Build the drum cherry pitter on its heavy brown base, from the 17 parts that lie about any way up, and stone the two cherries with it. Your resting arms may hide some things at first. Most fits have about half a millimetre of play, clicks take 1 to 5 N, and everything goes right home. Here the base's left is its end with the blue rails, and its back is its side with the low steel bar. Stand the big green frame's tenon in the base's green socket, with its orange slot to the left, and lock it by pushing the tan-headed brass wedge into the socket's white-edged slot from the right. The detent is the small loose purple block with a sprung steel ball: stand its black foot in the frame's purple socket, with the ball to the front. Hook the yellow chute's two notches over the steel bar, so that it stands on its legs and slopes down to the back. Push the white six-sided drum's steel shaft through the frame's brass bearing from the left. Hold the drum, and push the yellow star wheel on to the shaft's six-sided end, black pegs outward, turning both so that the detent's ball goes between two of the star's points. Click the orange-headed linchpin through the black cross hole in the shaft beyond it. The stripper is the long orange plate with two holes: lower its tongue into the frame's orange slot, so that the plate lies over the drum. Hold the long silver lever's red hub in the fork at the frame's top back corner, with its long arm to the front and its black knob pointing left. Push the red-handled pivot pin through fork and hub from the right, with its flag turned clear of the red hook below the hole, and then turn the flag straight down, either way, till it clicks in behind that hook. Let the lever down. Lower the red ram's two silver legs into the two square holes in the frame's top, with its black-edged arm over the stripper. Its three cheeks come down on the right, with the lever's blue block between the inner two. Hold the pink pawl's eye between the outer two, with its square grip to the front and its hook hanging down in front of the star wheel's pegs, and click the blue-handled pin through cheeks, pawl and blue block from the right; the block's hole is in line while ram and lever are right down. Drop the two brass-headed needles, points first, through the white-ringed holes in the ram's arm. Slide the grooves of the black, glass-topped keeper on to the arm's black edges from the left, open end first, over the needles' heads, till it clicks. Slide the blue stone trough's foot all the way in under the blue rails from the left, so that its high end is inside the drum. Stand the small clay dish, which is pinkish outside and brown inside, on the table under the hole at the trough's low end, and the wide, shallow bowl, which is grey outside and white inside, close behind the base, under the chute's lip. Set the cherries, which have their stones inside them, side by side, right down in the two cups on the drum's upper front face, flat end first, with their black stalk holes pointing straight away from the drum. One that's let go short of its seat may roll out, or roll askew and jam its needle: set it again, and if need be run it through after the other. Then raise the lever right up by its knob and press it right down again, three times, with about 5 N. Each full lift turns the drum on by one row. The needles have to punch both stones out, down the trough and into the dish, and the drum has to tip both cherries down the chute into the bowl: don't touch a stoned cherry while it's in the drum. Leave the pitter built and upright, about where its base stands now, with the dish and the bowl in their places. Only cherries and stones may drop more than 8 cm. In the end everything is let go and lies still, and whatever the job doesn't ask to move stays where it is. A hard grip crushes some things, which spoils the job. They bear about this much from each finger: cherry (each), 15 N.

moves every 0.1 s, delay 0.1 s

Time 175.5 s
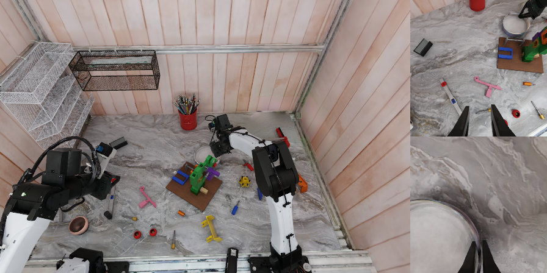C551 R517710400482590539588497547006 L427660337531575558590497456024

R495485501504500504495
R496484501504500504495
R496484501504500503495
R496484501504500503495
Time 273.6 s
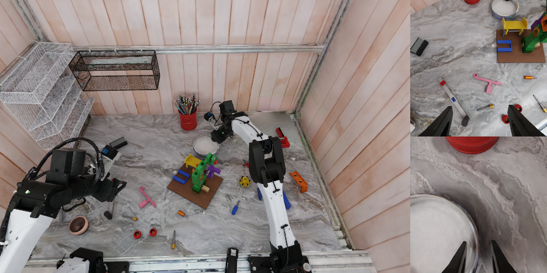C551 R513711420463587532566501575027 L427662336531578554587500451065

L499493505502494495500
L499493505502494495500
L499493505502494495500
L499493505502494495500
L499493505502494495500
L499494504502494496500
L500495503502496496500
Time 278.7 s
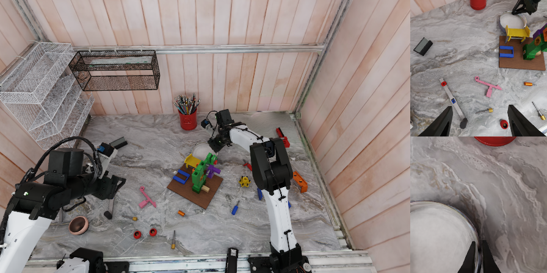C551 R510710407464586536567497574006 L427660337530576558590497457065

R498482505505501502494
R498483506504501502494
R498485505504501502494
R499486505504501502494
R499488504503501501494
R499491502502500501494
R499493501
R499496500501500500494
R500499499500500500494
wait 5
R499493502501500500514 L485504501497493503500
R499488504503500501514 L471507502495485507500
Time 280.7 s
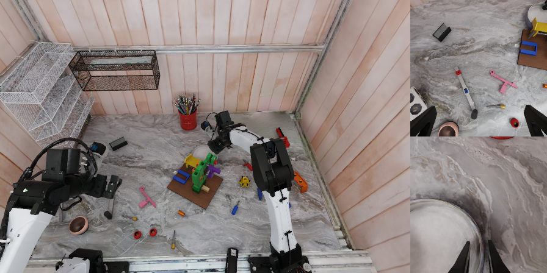C551 R510710405465587534567498574019 L412665339507583556598506480105

R514451481 L425523510489465518500
R521448471501500500500 L426526509490466518500
R527447459501501501500 L430526509491469517500
R529447454501502501500 L434528508491472516500
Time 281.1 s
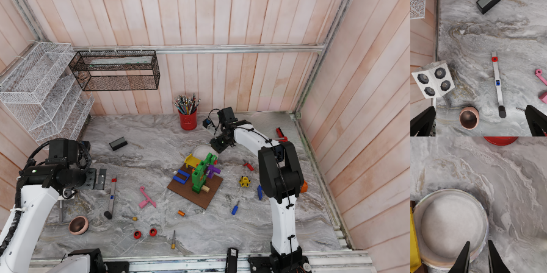C551 R513696397465587535567498574019 L391675342477588541597521511106

R531450452502506502500 L439528507492475514500
R532452452503510504500 L443527506492478513500
R532456450503512504500 L449524504493480512500
R533458449503514504500 L452523503493482511500
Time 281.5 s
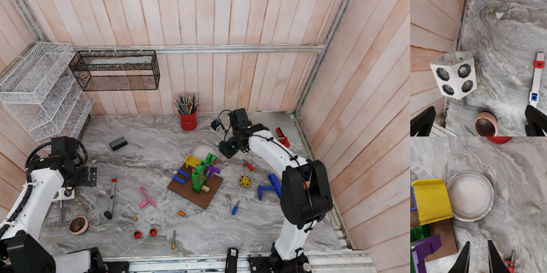C551 R522682379464585539571498570019 L376685344461589524590533528106

R533462451503514504500 L458521502494485510500
R533466452503514504500 L461520502494487509500
R531471455503514504500 L468519502496490507500
R529475456503513503500 L473519501497493505500
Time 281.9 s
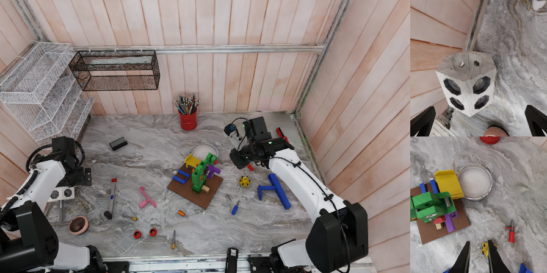C551 R530669362464581547579498562019 L366693346453587514585540535106

R526478460502512503500 L479516498498495504500
R525481462502511503500 L483514494497496503500
R524484466502508502500 L488510493496497502500
R522487468501506501500 L490506493496498502500
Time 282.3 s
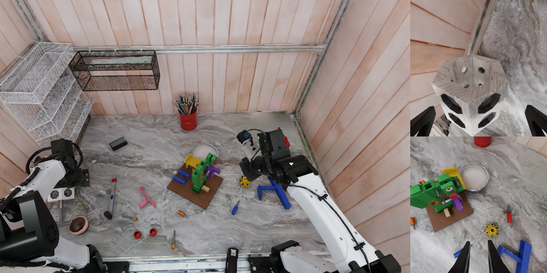C551 R537662349465577554583499555019 L362697346452587513583541538106

R519490473500504500500 L492504494496498502500
R517493475 L493504493496498502500
R514495482499502499500 L493504493496498502500
R511494486501502500500 L494504492496498502500
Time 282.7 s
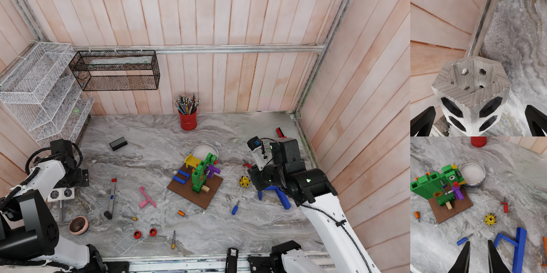C551 R542659341467576556586499552019 L362697347452587513583541538106

R507495493 L494504492496498502500
R505496497 L494504492496498502500
R503498499 L493503492496498502500
R502498500 L493503492496498502500
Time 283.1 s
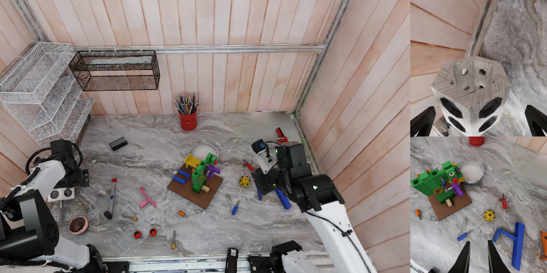C551 R543658339467575557586499551019 L362697347452586513583541538106

R502498501 L494503492496498502500
R502498501 L494503492496498502500
R502497501 L494503492496498501500
R502497501 L494503492496498502500
R502497501 L494503492496498502500
R502497501 L494503492496498501500
R502497501 L494503492496498501500
R502497501 L494503492496498502500
R501497501 L494502492496498502500
R500497501 L494503492496498502500
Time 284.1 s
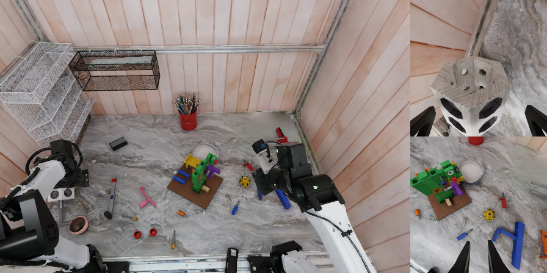C551 R543658339468575557586499551019 L362697347452586513583541538106

R500497500 L494503492496498501500
R500497501 L494503492496498501500
R500497500 L494503492496498502500
R500497501 L494503492496498501500
R500497501 L494502492496498501500
R500497501 L494503492496498501500
R500497501 L494502492496498501500
R500497501 L494503492496498501500
R500497501 L495503493496498501500
R500497501 L495503493496498501500
R500497501 L495502493496498501500
R500497501 L495503493496498501500
R500498501 L495502493496498501500
R500497501 L495503493496498501500
R500497501 L495502493496498501500
R500497500 L495503493496498501500
R500497500 L495502493496498501500
R500497500 L495503493496498501500
R500497500 L495503493496498501500
R500497501 L495502493496498501500
R500497500 L495502493496498501500
R500498500 L495502493496498501500
L495503493496498501500
L495502493496498501500
L495502493496498501500
L495502493496498502500
L495502493496498502500
L495502493496498501500
L495502493496498501500
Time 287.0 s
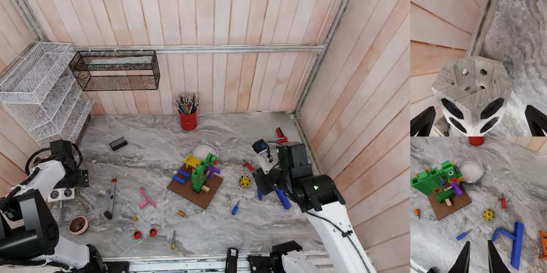C551 R544658339467575557586498551019 L361697347451586513583541538106

L496502494497498501500
L496502494497498501500
L496502494497498501500
L496502494497498501500
L496502494497498501500
L496502494497498501500
L497501495497499501500
L498500497
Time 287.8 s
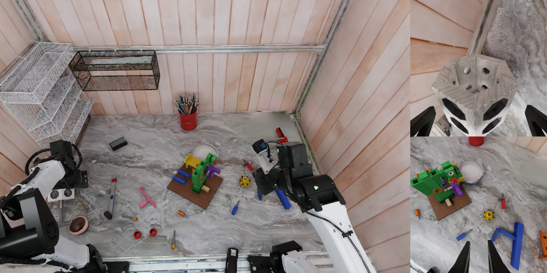C551 R544657339467575557586498551019 L361698345450586510582543538106

L499499498
hold
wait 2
L494506503501500500500
L490511505501501501500
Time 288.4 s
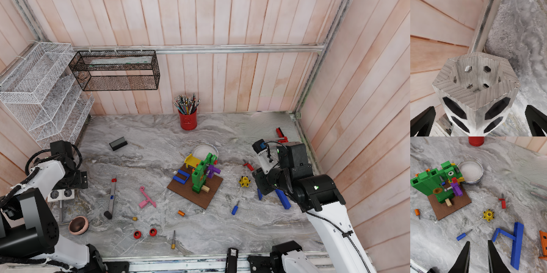C551 R544657339467575557586498551019 L360698345450586509582543538106

L488514507
L490514507
L492512507503502500500
L493510506503502500500
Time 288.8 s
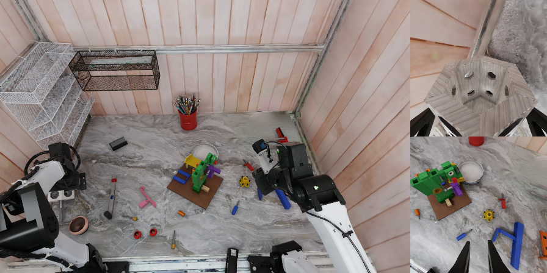C551 R544657339467575557586498551019 L356702345449586508581545538106

L495509506503502500500
L498507506503502499500
L499508505502501499500
L499509503
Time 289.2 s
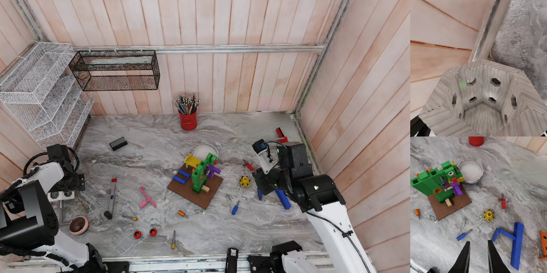C551 R544657339467575557586498551019 L355703346448585509581545538106

L499511501500501498500
L500509500
L501506502
L502504503
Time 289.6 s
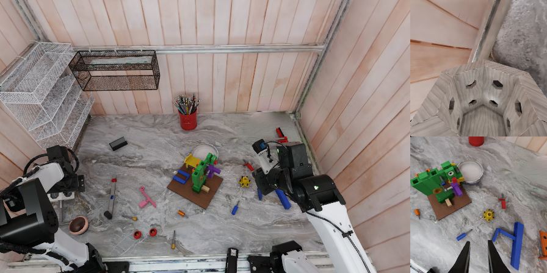C551 R544657339467575557586498551019 L354705345449585507581545538106

L502504503
L502504503
L502504503
L503504503
L503504503
L503504503
L503504503
L503504503
L503504502
L502503502
L501501501
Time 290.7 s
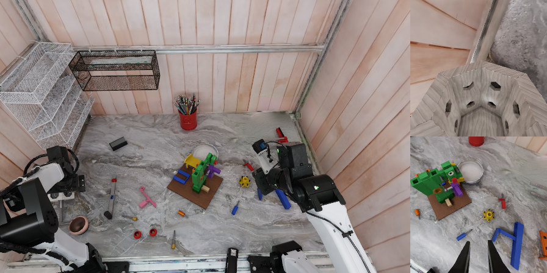C551 R544657339467575558586498551019 L354706345450586509581544538106

hold
L500500501501500500465
L500500501501500500465
L500500501501500500480
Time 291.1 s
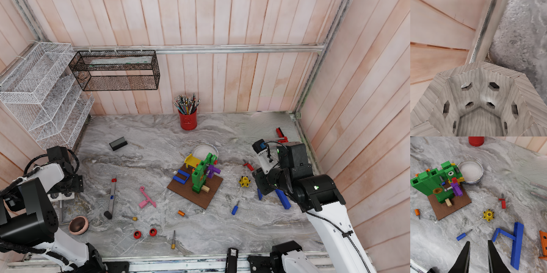C551 R544657339467575558586498551019 L354706346450586509582544538087

L501500500501500500486
L501500500500500500485
L501500500500500500485
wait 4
L500483500501499501490
L500466500502498502490
L506456497501497501490
L511447496503497502490
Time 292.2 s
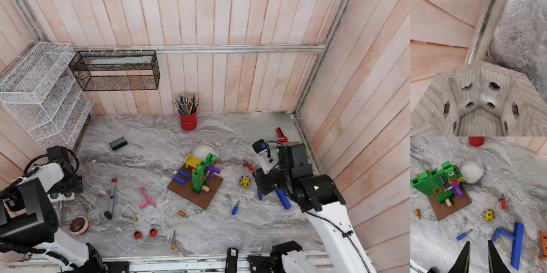C551 R544657339467575558586498551019 L355704344451587506582543537087

L522445495504496503490
L532450490503496503490
L542455491502495501490
L547457492504494500490
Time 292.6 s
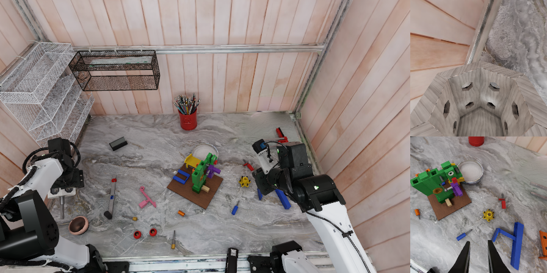C551 R544657339467575558586498551019 L365693344453588509583541538087

L555459499515490492490
L562460503525486483490
L567462509532482472490
L572464517535481464490
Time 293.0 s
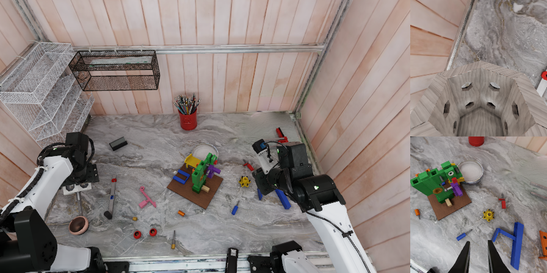C551 R544657339467575558586498551019 L385684345463591520584523548087

L576473525530481459490
L579480530525482455490
L579487536518483453490
L578489539514483452490
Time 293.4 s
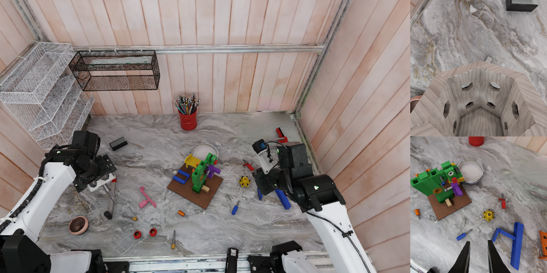C551 R544657339467575558586498551019 L407682351495593537575479562087

L575494541507485454490
L575494543503487455490
L569496543500489460490
L565494544498490464490
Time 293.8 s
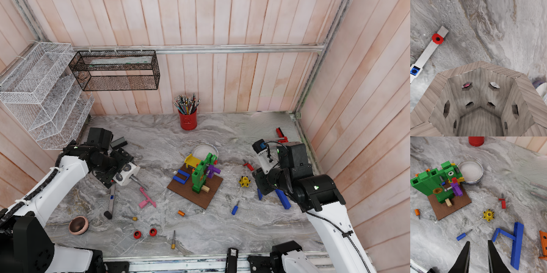C551 R544657339467575558586498551019 L427689359525590536552457573087

L559495543501493475490
L554496542503495483490
L551496537505497490490
L547495535506498492490
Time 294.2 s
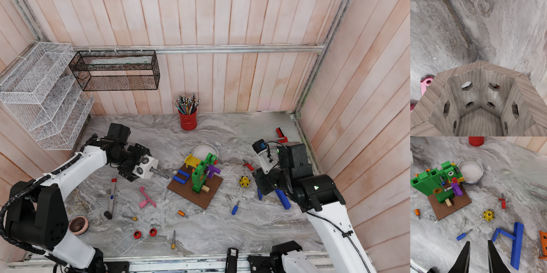C551 R544657339467575558586498551019 L442695368537587532541454579087

L542494531506499494490
L537495529506498496490
L532491519506498496490
L529488511506498496490
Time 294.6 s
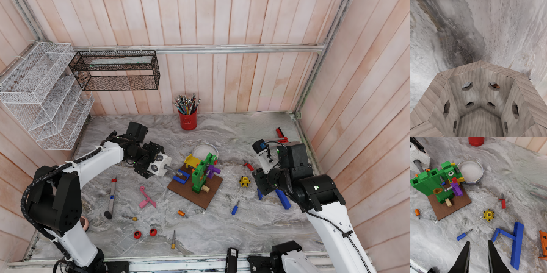C551 R544657339467575558586498551019 L453700373538587531540454579087

L525484504506499496490
L523484502505501497490
L516485503505500497490
L511485505505500497490
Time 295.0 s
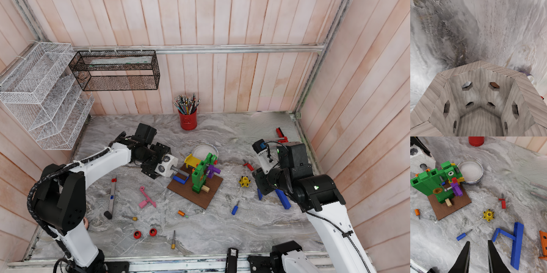C551 R544657339467575558586498551019 L459700372539587531541454578087

L507485507505499497490
L506485507505500497490
L506485507505500497490
L507485507505500497490
